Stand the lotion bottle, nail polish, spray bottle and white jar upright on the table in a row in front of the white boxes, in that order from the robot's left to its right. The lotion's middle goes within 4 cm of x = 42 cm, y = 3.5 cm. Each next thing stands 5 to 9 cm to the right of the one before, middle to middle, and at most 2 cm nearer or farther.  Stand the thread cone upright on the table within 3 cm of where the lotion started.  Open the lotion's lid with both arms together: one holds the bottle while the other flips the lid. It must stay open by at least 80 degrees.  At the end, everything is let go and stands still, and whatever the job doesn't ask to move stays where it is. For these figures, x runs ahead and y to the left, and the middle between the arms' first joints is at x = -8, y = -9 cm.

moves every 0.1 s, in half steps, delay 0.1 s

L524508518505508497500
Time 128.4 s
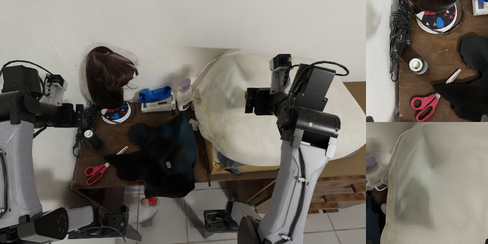C557 R560608345496557582600502503092 L414632338497587550600503501092

L546516538510516495500
L578524565520526492500
L598518586532530487500
L611512599539532483500
L617502607544534481500
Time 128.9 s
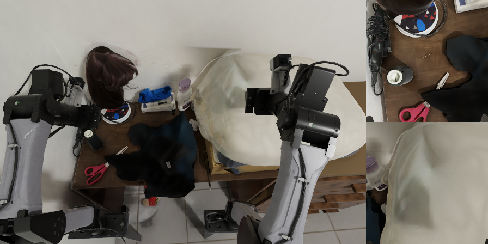C557 R560608345496557582600502503092 L427642347508586551599500485092

L620496610547534477491
L622496615547536477491
L624502616545536477488
L628506617545536477492
L629502613546538475489
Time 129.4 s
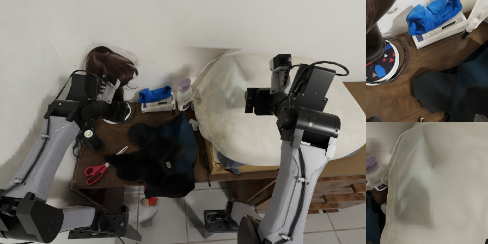C557 R560608345496557582600502503092 L449651364528574562592497462077

L632498612548538474492
L632494610548540474495
L634494605550540474500
L635494603550542474500
L637494597550542476500
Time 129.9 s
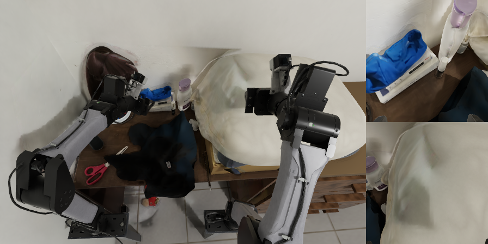C557 R560608345496557582600502503092 L472660382549557566582496443069

L630492593547538477500
L624478591547534479500
L604452582544526481500
L584438571539518483500
L557436546532512487500
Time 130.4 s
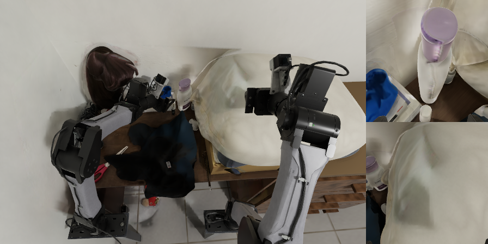C557 R560608345496557582600502503092 L491671397563545564572498430069

L537442529524510491500
L522454516517508493500
L518460514515506494500
L517464512515506494500
L517464512515506494500
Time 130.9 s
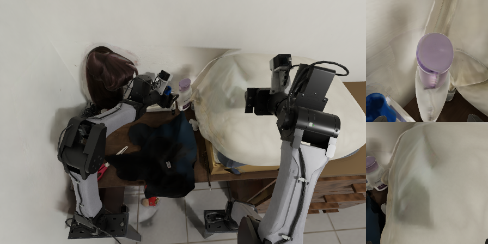C557 R560608345496557582600502503092 L493667399564541565571500430069

L516468509512506495500
L513480504509506497500
L508492501505504497500
L504502499
L501506498
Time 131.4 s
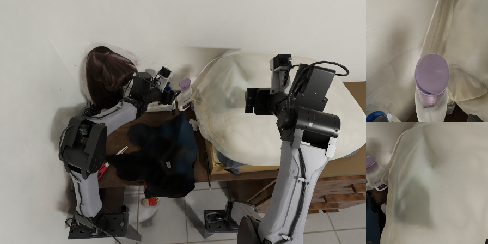C557 R560608345496557582600502503092 L495663401567535566569503428069

L499506497
L498504499
L498506499
L499504497
L499504497
L499504497
L498504499
L499506497
L499504497
L499506497
L498504499
L499506497
L498504499
L498504499
L511510510
L527516521497502501500
L545524536
L555518550
L553510551503500499500
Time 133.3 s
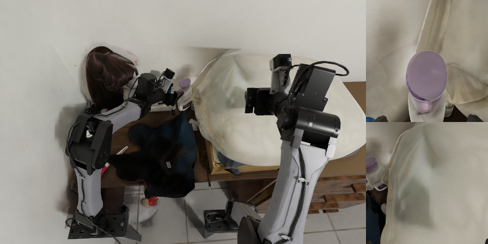C557 R560608345496557582600502503092 L501668404569536563567502425069

L546506553
L531504546
L521504540497494501500
L508502526496494501500
L500500519495492503500
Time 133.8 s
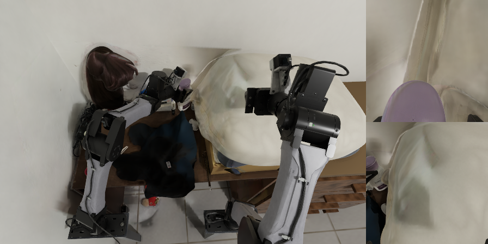C557 R560608345496557582600502503092 L510670410571533562564504424069

L494502513495492503500
L494500513495492503500
L494498513497492501500
L496498513497492501500
L496498511497494501500
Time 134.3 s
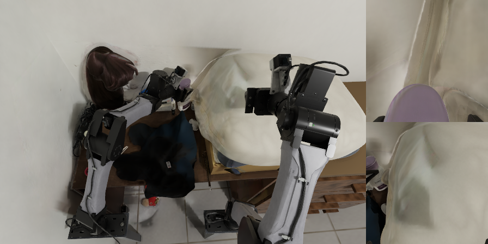C557 R560608345496557582600502503092 L510670411570534563566504425069

L498502508
L497504503
L498506499
L500504500
hold
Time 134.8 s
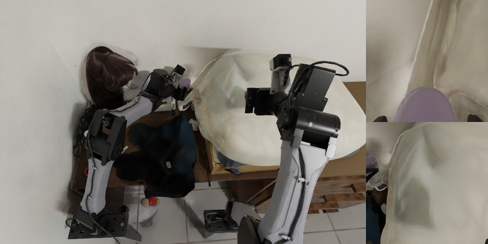C557 R560608345496557582600502503092 L509670412569536563567503426069

hold
hold
hold
hold
L500498500501500498460
L500498500501500498460
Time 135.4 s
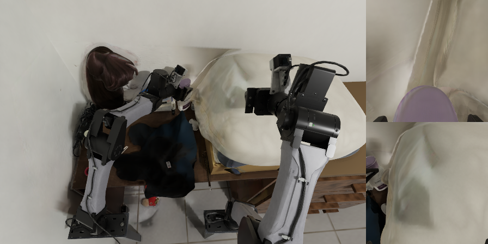C557 R560608345496557582600502503092 L509671412569536563567503426050

L500498500500500500460
L500498500500500500460
L500498500500500500460
L500498500500500500460
hold
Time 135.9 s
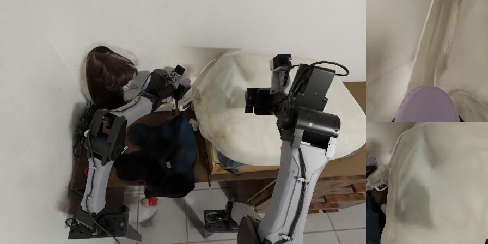C557 R560608345496557582600502503092 L509671412568536564567503426041

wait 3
L501474503508500496490
L504452506515502494490
L504422506520502492490
L506392506525502489490
L504378508525502487490
L501366509528502486490
L496344511531498483490
L489328513533496481490
L480300510537494478490
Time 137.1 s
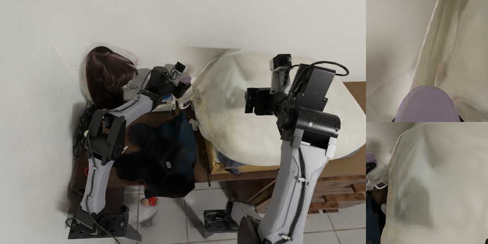C557 R560608345496557582600502503092 L510666413569535564568502426041

L468270508542490476490
L452252493542486476490
L432234476542480476490
L408240453540478481490
L391258435538476485490
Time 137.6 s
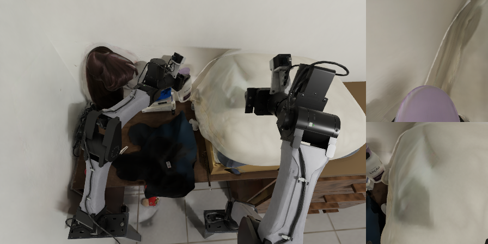C557 R560608345496557582600502503092 L506649413566529570572502431041

L373318417528474492490
L365380410517472499490
L372446416510472503490
L382482422507474504490
L401514443512478502490
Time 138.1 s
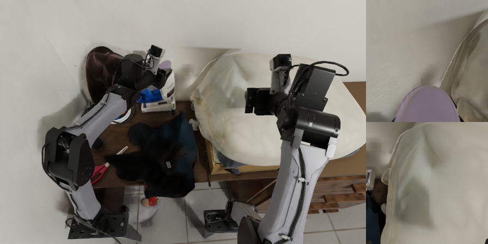C557 R560608345496557582600502503092 L484639398553532578582504443041

L417528458518480497490
L430524483528484492490
L440504504535486488490
L449468521542490486490
L457450534547494486490
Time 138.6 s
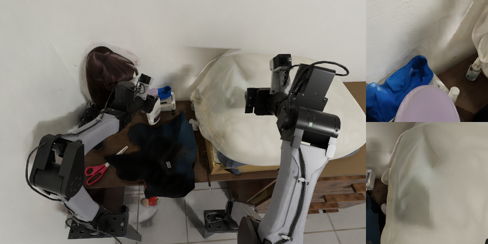C557 R560608345496557582600502503092 L471664391544542579587501450041

L469460530540498488490
L485474520535500490490
L496480507525504493490
L500480500518504495490
L501482498514504496490
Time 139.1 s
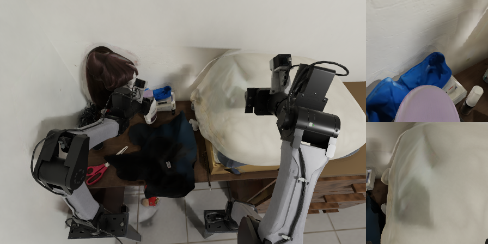C557 R560608345496557582600502503092 L467671394542539582589502454041

L497498495507504498490
L497498495507504498490
L497496495507504498490
L497498495507504498525
L497496495507504498525
L497496495507504498523
L498500493507504498500
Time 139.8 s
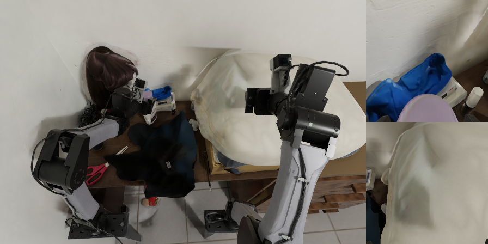C557 R560608345496557582600502503092 L467670394542538582588502453065

L498502493
L497500495
L498496499
L498494499
hold
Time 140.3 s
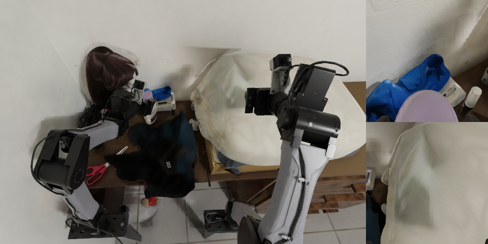C557 R560608345496557582600502503092 L467670394544535583588502452065

hold
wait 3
R471514512503490503500 L491484482
R444530524507480504500 L481470467
R407548539512468508500 L470446438497496501500
R388544548522464509500 L463420419497494501500
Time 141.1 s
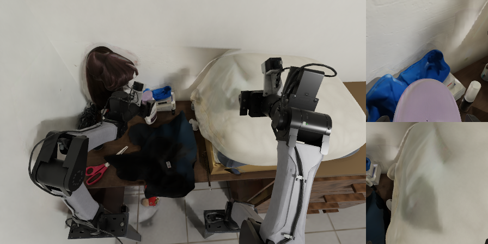C557 R553616347487560579599504513092 L465669390543536583588502453065

R379534555532462512500 L472400398491488503500
R375526560535462516500 L479402388482482505500
R376520565539462517500 L490412383470476507500
R369516567540460519500 L498422382463470509500
R365514566539458521500 L497418386461466510500
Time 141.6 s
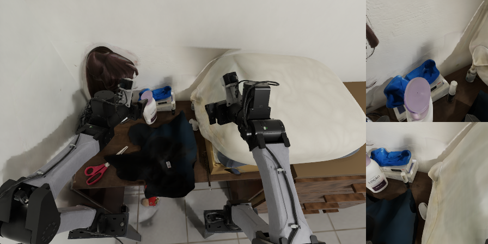C557 R528634356462553576591508540092 L464644370539537584590503457065

R361516566539456523500 L487416384461460510500
R359522566537456522494 L477422383461458510500
R356526561537454522494 L469432383460456512500
R356524556538454525500 L461452399465458512500
R355520552540454526500 L456468414468462513500
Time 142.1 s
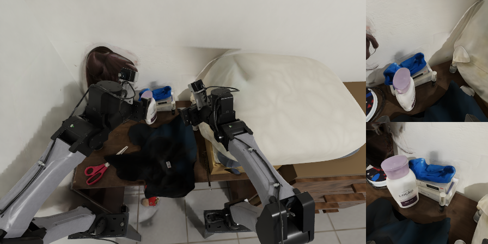C557 R502649367439541568576509564087 L470621351528549583595499468065

R356522548541454528500 L455502445475468513500
R357522546541452528500 L457520469479474514500
R376522544541454530500 L464526482486480512500
R392518541541458530500 L473512487491484510500
R424492540541466530500 L478500491496488505500
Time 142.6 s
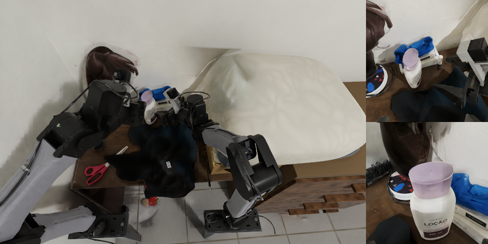C557 R479669377420527553557509581087 L466621345518558580597501477065

R443468538540470532500 L482498492496490505500
R455450536536478526500 L485496493499492504500
R458450533527484521500 L491496495499494502500
R469458519518488514500 L495500496
R480466510511492510500
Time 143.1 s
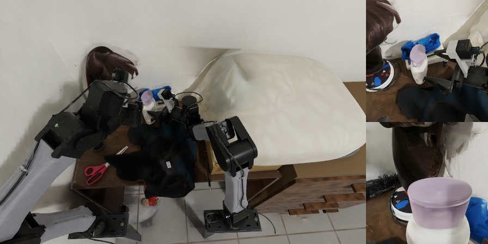C557 R471669385413511548548503588087 L464621344513559580598502482065

R487478500508492507500
R487484500504494506500
R489484501504494506500 L502496501
R489486501504494506500 L502498501
R489488501503494505500
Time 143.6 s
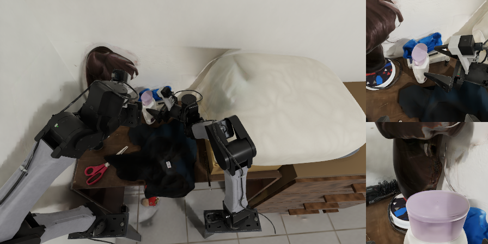C557 R470667385412508547547502588087 L464621344513559580598502482065

R492494499
R494498498
hold
hold
hold
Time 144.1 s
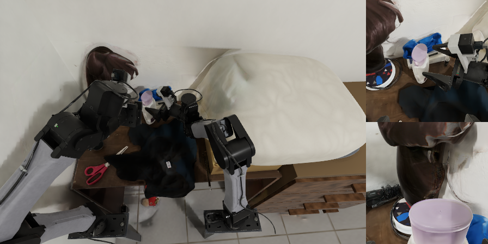C557 R469666385411506545545502589087 L464621344513559580598502482065

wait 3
R493506517504502506500
R484510530507504511500
R473514538509502518500
R467512536512502523500
R472498529513502523500
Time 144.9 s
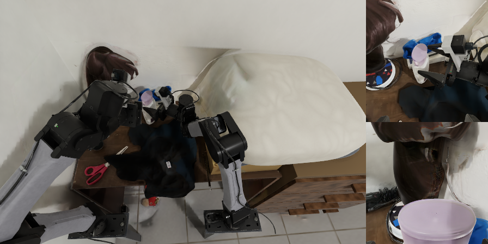C557 R464671390410500544544503590087 L464621344513559580598502482065

R478488522514502521500
R491478514512504516500
R501476511509506511500
R506482508506506506500
R506490508503506503500
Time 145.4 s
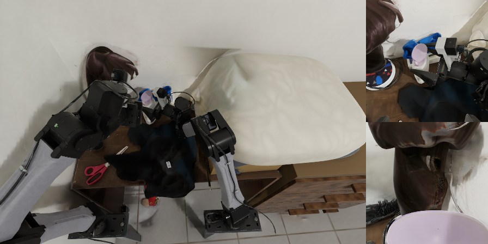C557 R460670391410490542542501591087 L464621344513559580598502482065

R506496508501506503500
R506498508499506502500
R506500508499506502500
R506502508498506499500
R504504506
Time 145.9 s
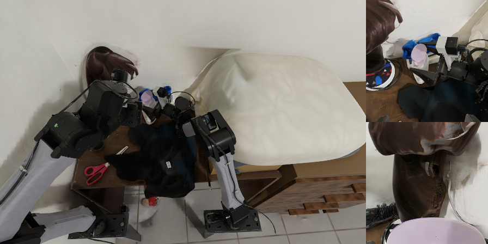C557 R461669392411488543543501590087 L464621344513559580598502482065

R503504503
R502504501
R502504501
R500504500
R501504498
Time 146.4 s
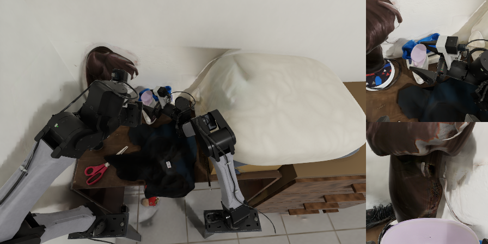C557 R461669393411488544545501589087 L464621344513559580598502482065

R501504498
R501504498
R501504498
R501504498
hold
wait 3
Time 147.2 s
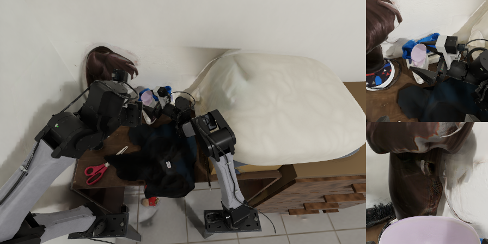C557 R461669393411489545545502589087 L464621344513559580598502482065

hold
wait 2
R500496500
R500496500
R500496500502500501460
R500496500502500501460
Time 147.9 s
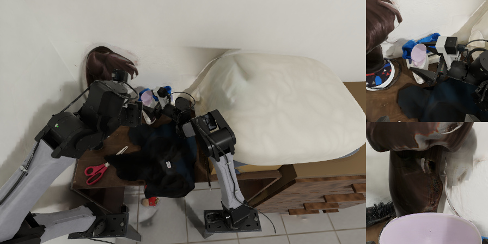C557 R461670392411490545545502589068 L464621344513559580598502482065

R500496500502500501460
R500496500502500501460
R500496500502500501460
R500496500502500501460
hold
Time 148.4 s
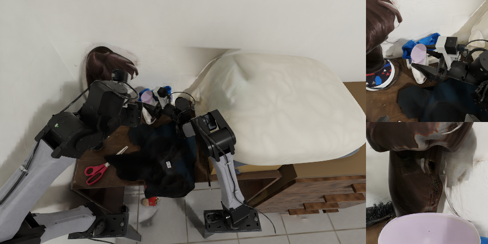C557 R461670392411490545545502589061 L464621344513559580598502482065

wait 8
R501478498507500504490
R501458498513500506490
R503430497518500510490
R504400495523500512490
R506376494524500510490
R509352492524500510490
R514330483525496508490
R516324476523494507490
R514350458519486506490
R512380443513480504490
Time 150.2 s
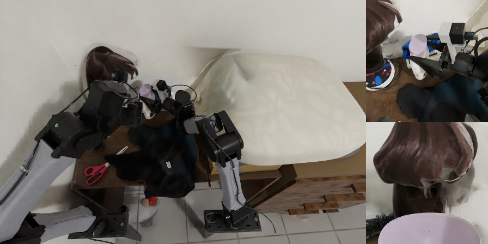C557 R462653390410487543543498590061 L464621344513559580598502482065

R508420418506472502490
R504452398498466499490
R500464391498462499490
R495462391497460503490
R497452406501466504490
